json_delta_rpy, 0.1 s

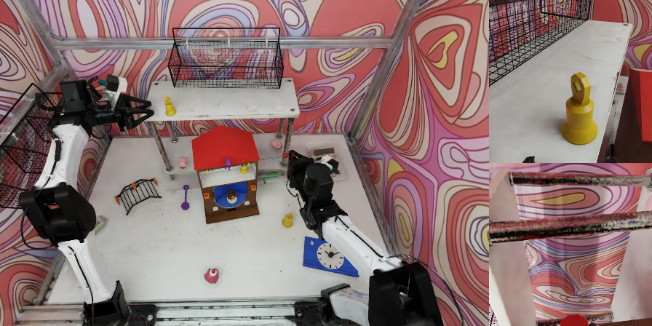R 399 -212 262, 97 18 -13, -13 -3 -99, 14. L 494 227 377, 38 -92 -13, -93 -38 0, 39. Camera -123 -58 873, 63 -1 -78, -2 -100 -1

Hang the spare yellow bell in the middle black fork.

{"right": {"grip": 0.13}}
